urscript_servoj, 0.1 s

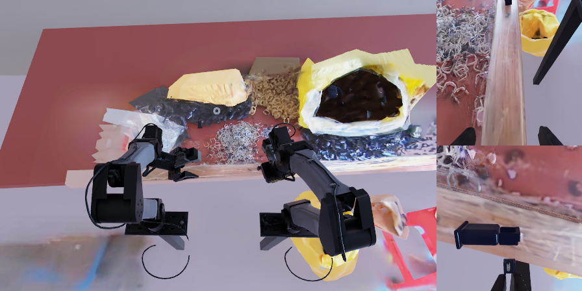R joints 14 65 33 -51 -4 -2, 164 -170 31, 8 10 -99, 29 -95 -7, 8. L joints 1 76 30 -40 52 86, 182 105 54, 5 -78 -62, -100 -6 0, 58. Camera -179 13 939, 46 1 -89, 1 -100 0
servoj([0.2520, 1.1361, 0.5797, -0.8986, -0.0682, -0.0348]) # right
rq_move(232) # right
servoj([0.0111, 1.3289, 0.5287, -0.7026, 0.9162, 1.5029]) # left
rq_move(95) # left

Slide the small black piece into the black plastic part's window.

servoj([0.2542, 1.1323, 0.5846, -0.8986, -0.0741, -0.0378]) # right
rq_move(244) # right
rq_move(93) # left
